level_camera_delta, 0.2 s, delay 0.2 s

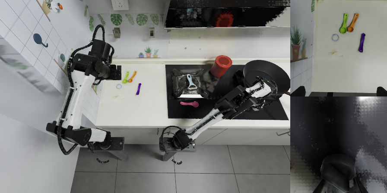R 557 861 399, -8 99 8, -31 5 -95, 35. L -190 583 445, 2 88 48, 100 -2 0, 94. Camera 887, -2 88 48, 100 2 0

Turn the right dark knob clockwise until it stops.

R513496506501491493499 L500500500
